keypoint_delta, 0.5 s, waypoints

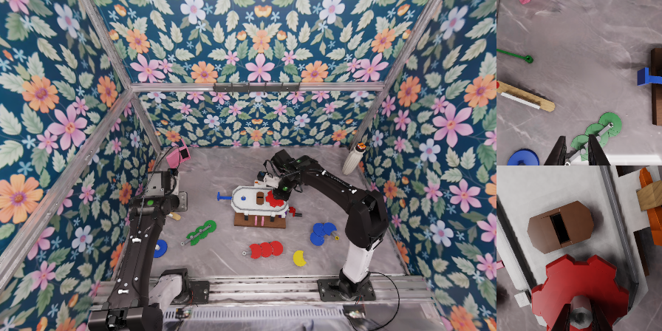R 124 752 453, -23 97 11, 42 -1 91, 18. L -258 670 385, -1 82 57, 100 -1 2, 20. Camera 883, 0 77 64, 100 0 0

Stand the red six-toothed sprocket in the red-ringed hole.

R499496502503499519492498494 L501500500503500500494500500
